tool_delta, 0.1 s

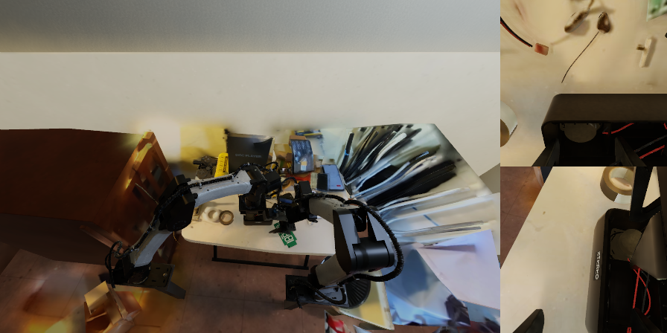R 101 788 334, -72 69 -1, -13 -13 98, 68. L 25 781 374, -1 100 0, 100 1 2, 45. Camera 826, 2 79 62, 100 -2 0

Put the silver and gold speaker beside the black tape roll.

R491491506502497503501 L501494500500500500499
